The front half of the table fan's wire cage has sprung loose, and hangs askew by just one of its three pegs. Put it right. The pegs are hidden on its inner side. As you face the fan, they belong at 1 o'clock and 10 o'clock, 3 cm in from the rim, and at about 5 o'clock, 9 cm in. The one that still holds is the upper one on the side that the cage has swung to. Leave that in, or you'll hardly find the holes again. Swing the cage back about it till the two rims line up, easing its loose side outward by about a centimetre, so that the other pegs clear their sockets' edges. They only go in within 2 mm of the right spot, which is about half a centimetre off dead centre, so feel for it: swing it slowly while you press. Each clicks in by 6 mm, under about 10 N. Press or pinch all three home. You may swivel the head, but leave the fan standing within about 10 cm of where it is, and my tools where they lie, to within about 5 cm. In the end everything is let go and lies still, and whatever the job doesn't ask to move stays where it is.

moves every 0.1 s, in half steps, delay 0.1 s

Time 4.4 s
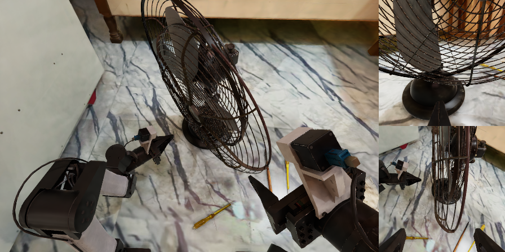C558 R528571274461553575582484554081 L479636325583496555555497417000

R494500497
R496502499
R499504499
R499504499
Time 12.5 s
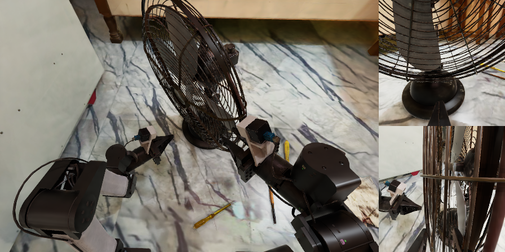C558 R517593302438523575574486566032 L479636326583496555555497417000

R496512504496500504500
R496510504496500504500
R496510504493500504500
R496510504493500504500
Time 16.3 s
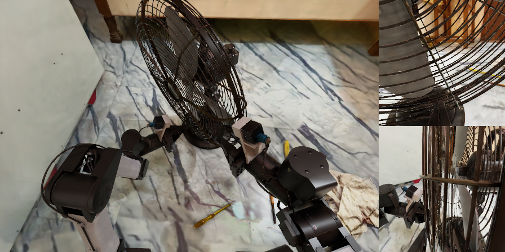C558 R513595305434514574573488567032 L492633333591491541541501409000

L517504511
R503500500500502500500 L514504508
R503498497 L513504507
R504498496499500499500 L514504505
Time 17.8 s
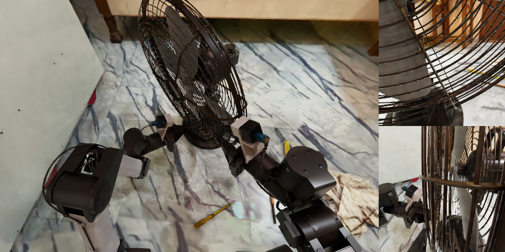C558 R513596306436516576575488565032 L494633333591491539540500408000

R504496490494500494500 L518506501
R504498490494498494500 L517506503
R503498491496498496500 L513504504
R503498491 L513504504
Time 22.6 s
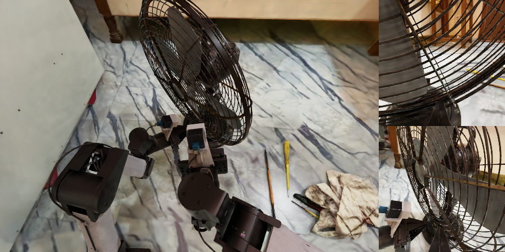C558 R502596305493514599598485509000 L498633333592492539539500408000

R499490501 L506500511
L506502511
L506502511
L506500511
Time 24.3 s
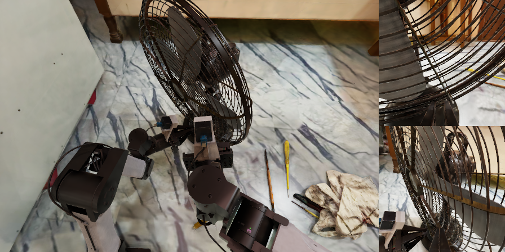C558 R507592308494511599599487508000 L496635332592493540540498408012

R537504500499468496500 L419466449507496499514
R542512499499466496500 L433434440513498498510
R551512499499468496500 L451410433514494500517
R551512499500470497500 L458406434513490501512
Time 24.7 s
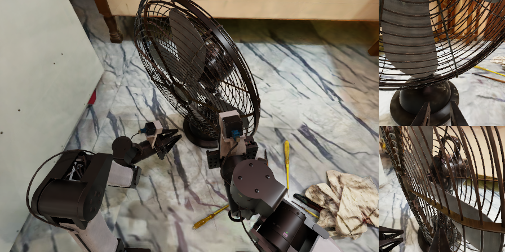C558 R516590309481511598597489520000 L484633327589494546546497411028

R531512500500474497500 L468432447506490503506
R527512501500478500500 L470444454500486503512
R527512504500480500500 L466454458494480506512
R530512504501484501500 L466462461493480504506
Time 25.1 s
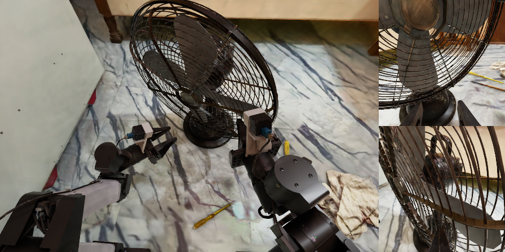C558 R525590310473511596595489528000 L481619318587491549549503413045

R535512507501488501500 L463454461494478506512
R535512509503488503500 L461464462490476504512
R530510510503490503500 L464476465487478504506
R533508515503490503500 L464472462487476504512
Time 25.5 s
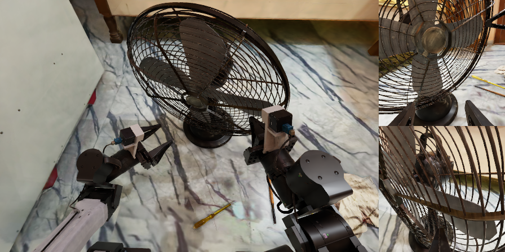C558 R534591312471510595595491530000 L477606311582490557558507419060

R533504518504490504500 L464474465484476504512
R530502518504490504500 L464474471487478504506
R530500524507492504500 L464456468493476504512
R530498527507490504500 L463452467493476504512
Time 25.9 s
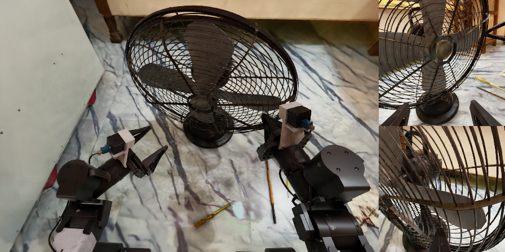C558 R541591315471510595595493530000 L473599304576493565565507425074

R527498527507492504500 L467458468493478504506
R532496534506492506500 L463448469496480504509
R533492538506492506500 L460448472493480504509
R524488529509492506500 L466462481494484503505
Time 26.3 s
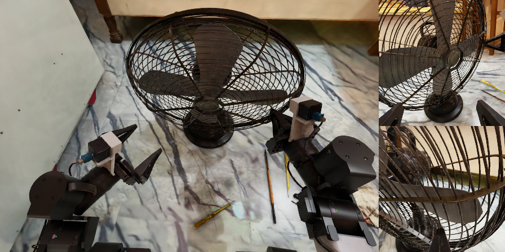C558 R549594320470510595595495530000 L469588298569493572572509432089

R523476534510492507500 L465460496497498503500
R524472538511492506500 L462462513499510501500
R517468531511492506500 L472466514500512500500
R515468531513492504500 L487464510504524499500
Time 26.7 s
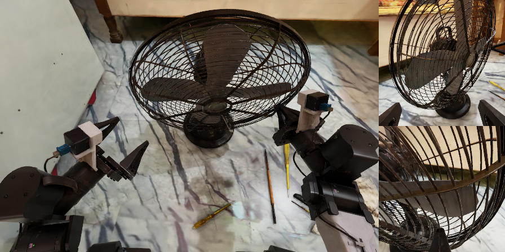C558 R555596326470511595595498531000 L461582301563496578578508437091

R507468524513492504500 L497458503510530498500
R507468524511492503500 L490448504514528500500
R507468521511494503500 L492446503516526501500
R502468516511494503500 L499454493514524503500
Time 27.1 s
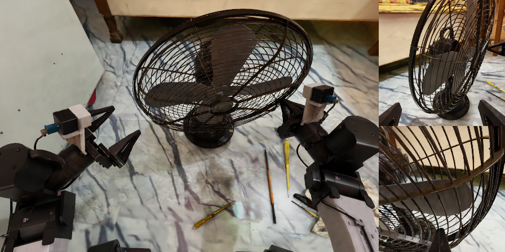C558 R558596331469511594595500531000 L458580306569497572572505431091

R502468516511496503500 L503466486513518501500
R502468516511496503500 L507466476514514503500
R503468517511496500500 L505472477511510503500
R503468517511496500500 L503478483509506503500
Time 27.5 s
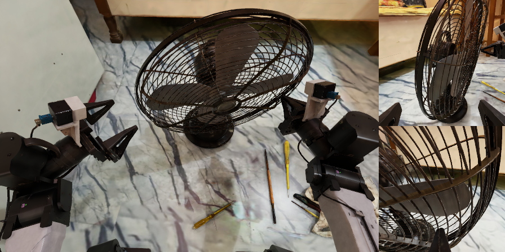C558 R560596333469510594595502531000 L458578308574495567567506426091

R503468517511496500500 L501480484507504501500
R502470516511496500500 L500482486507504501500
R499468510511496500500 L500484486507502501500
R497470506511496500500 L500486489507502501500
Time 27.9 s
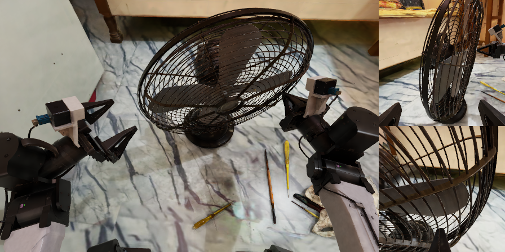C558 R561596336469510594595502531000 L458577307575495566566507425091

R496470501511496500500 L503490491
R496470501511496500500 L501496496
R494470503511496500500
R494470503511496500500
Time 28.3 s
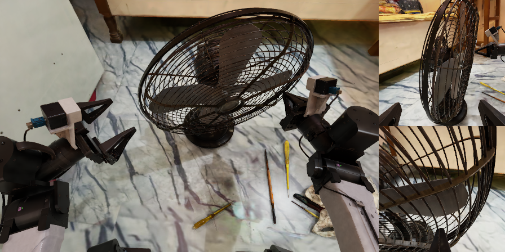C558 R561596336469510594595502531000 L458575305576493565565510425091

R493472501511496500500 L499504501
R494476500508496500500 L499504501
R493482499506496500500 L499504501
R496490499 L499504501
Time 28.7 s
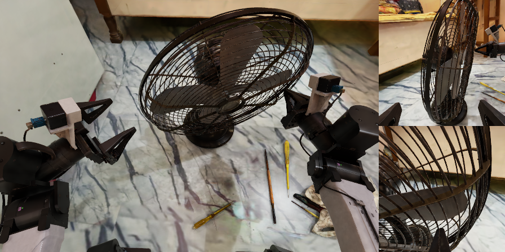C558 R561593337468507595595501532000 L458575305576493565565510425091

R496498499 L499504501
L499504501
R499504499 L499504501
R500504500 L499504501
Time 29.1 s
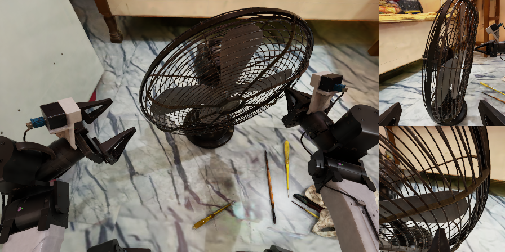C558 R561591336467505594594501533000 L458575305576493565565510425091

R500504500
R499504499 L501504501
R500504500
R500504500
R500504500
R500504500
R500504500
R500504500
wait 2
R500504500
R512508476500500500514 L512500522499514501500
R523512453500500500510 L525500541499528504500
R535514430500500500524 L537494553500540506500
R539518418497500500516 L543488556504544507500
R537518416496496501540 L549482536510538507500
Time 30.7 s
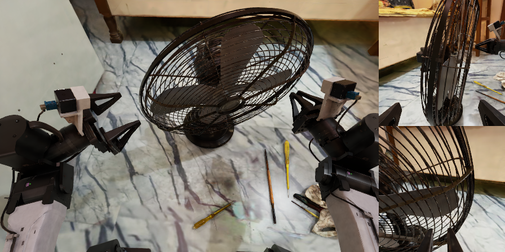C558 R566590330468503595595499532023 L461578313583496556556504417091

R537524419492494503532 L553468515517534508500
R525530437490494504518 L544466504518526507500
R522532440490492504537 L538474507514520505500
R522530443490492504536 L535484509510514504500
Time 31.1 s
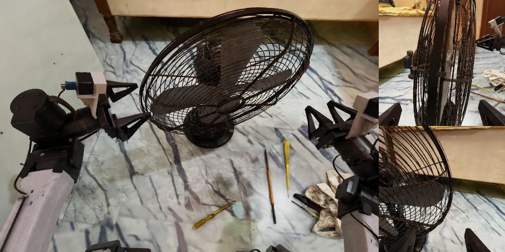C558 R575587318470501595595498530067 L468577318591497542542506409091

R525528443490492504520 L534486511509512503500
R516526455492494506500 L526486508507508504500
R498524473493492504500 L526488511506506503500
R489520486494494503500 L527488512506506503500
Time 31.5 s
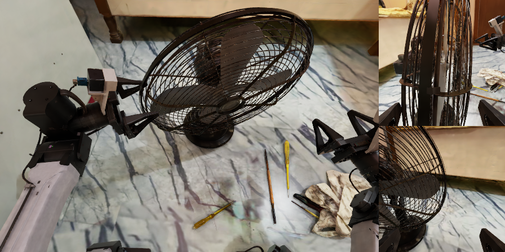C558 R580588311469503595595499531094 L473577318593497536536508407091

R490520493494496503500 L530490515504506501500
R493520496494498503500 L521492515
R496518496 L519490513
R497518497 L517488511
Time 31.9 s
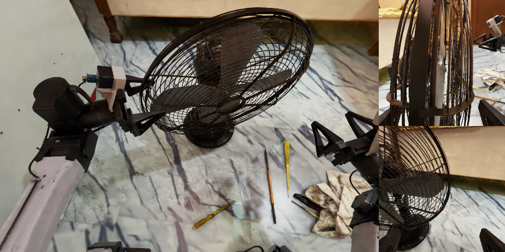C558 R579589310466503594594500534094 L477577319594498533533508406091

R497516497 L520488511
R499514499 L520490511504502501500
R501512499 L521490512
R503510500 L517490511
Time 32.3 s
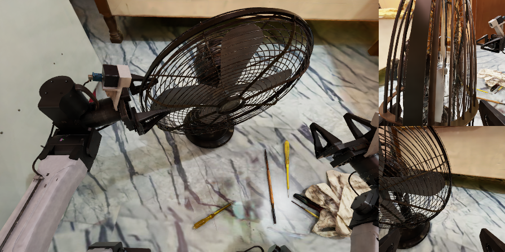C558 R578590310466504594594500534094 L479576320594498533533509406091

R503506500 L511490508503502503495
L507490507504502501495
L506490506504502501492
L506490503503504500492
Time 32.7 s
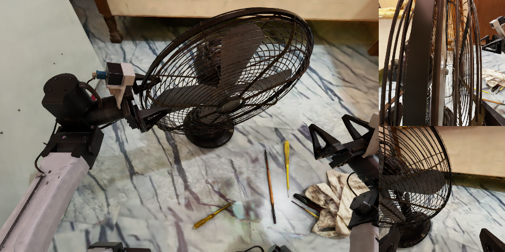C558 R578591309466505594594501534094 L480576321594498534534509406087

L506492503503504500492
L506492500504504501492
L506492497504504501492
L506492497503504500495
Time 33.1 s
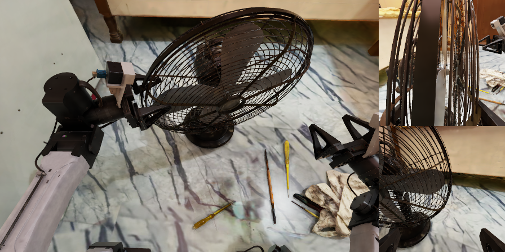C558 R578591309466505594594501534094 L480576322594498534534509406081

L506492497503504500495
L506492497503504500506
L506492497
L506492497
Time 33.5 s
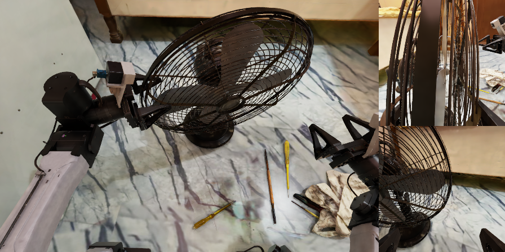C558 R578591309466505594594501534094 L480576322594498534534509406081

L506492497
L506492497
L506492497
L506492497
L506492497
L506492497503504500515
L506492497503504500515
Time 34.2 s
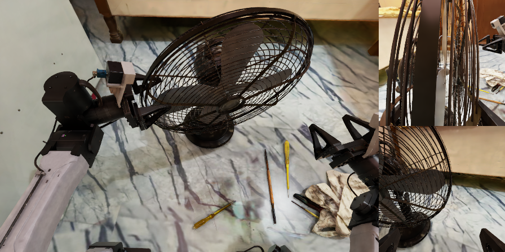C558 R578591309466505594594501534094 L480576322594499533533509406083

L503494497503502500510
hold
L496502501
L494502503
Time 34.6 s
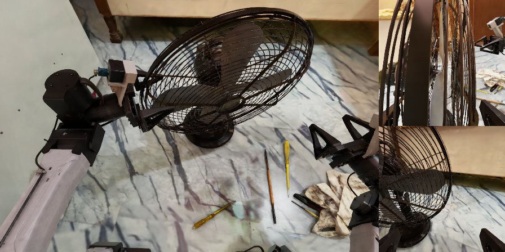C558 R578591309466505594594501534094 L482575321595498531531510406094

L472502495500494500500
L450502488500492500500
L430504480500488497500
L426502467500486497500
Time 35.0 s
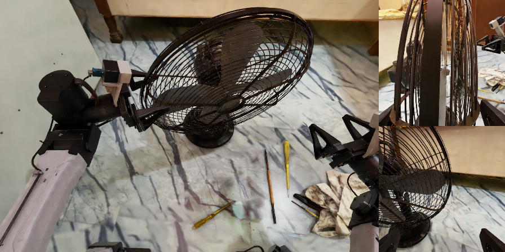C558 R578591309466505594594501534094 L477575322594498534534510407094

L432500456501482496500
L434498450501480496500
L443500441500478494500
L450502443499478496500
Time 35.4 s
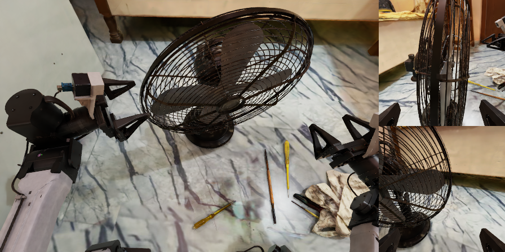C558 R578591309466505594594501534094 L465576316590496544544512411094

L461506448497480494500
L468508458496484496500
L474512466494486494500
L477512475493488493500
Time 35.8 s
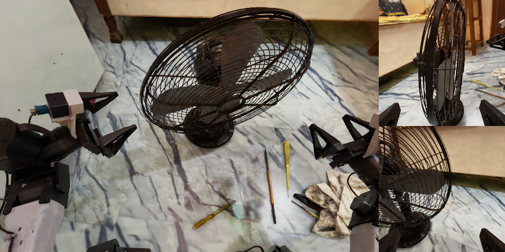C558 R578591309466505594594501534094 L459575307585494553553514416094

L483512478493490493500
L484510482494492494500
L486510483496492496500
L486510483494492497500
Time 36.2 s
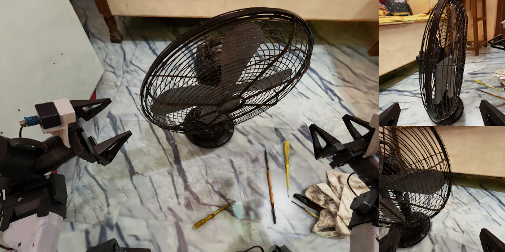C558 R578591309466505594594501534094 L456575304582493556557513419094

L487510485493492496500
L489510486493494496500
L491514492491496494500
L494518497490496493500
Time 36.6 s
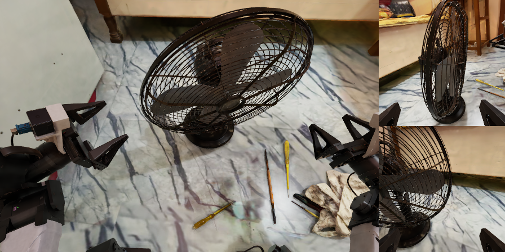C558 R578591309466505594594501534094 L455574301581493559559515421094

L496516499491496494500
L496512499493496496500
L496510499494496494500
L496510501493496496500
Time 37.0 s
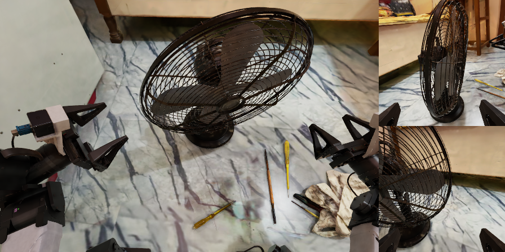C558 R578591309466505594594501534094 L455575301581493559559513420094

L494510503493496496500
L494504503
L494502503
hold
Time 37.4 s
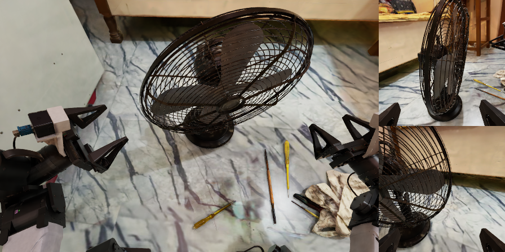C558 R578591309466505594594501534094 L454577301580494559560510420094

hold
hold
hold
hold
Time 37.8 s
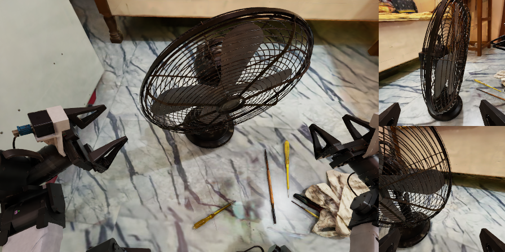C558 R578591309466505594594501534094 L454577301580494560561509421094

hold
hold
hold
hold
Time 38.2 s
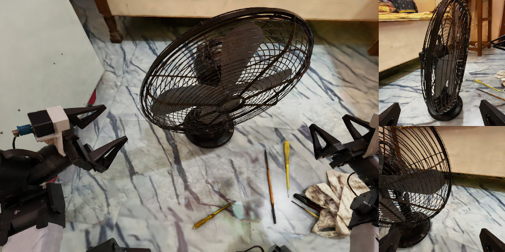C558 R578591309466505594594501534094 L454577301579494560561509421094

hold
hold
hold
hold
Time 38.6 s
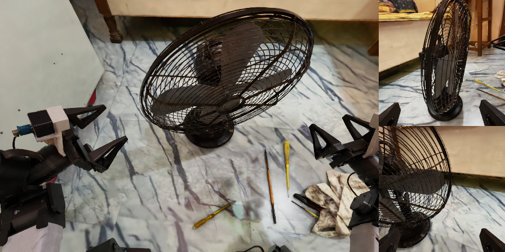C558 R578591309466505594594501534094 L454577301579494560561509421094

hold
hold
hold
hold
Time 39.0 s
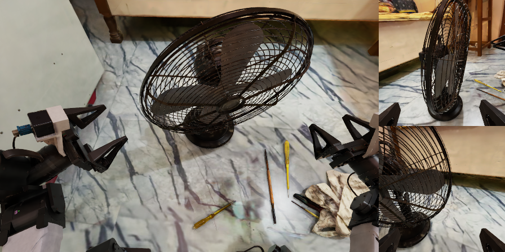C558 R578591309466505594594501534094 L454577301579494560561509421094

done
